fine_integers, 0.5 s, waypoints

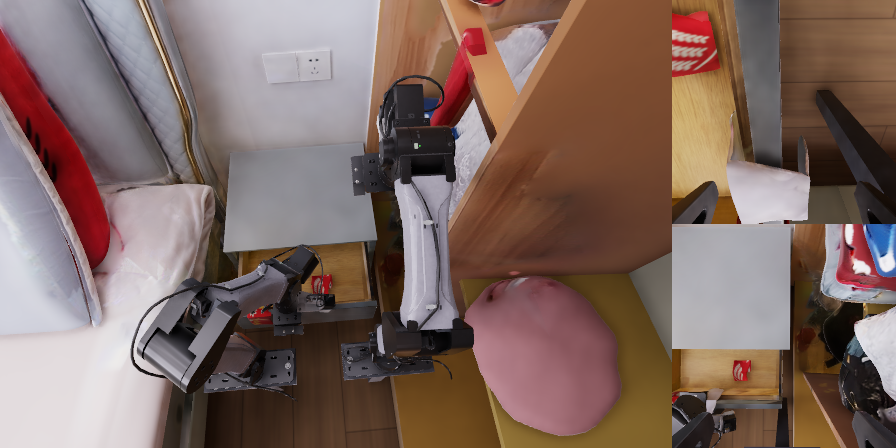R 280 -164 334, 45 1 -89, 1 -100 -1, 92. L 131 68 -22, -4 3 -100, -100 0 4, 91. Camera -111 -44 903, 47 -2 -88, -8 -100 -2
28019,-16376,33410,-30475,-141,-7291,9200,13144,6775,-2238,22189,-22167,-725,9087

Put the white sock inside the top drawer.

28008,-16371,33404,-30476,-144,-7278,9200,14030,6138,-2386,22168,-22344,-146,397
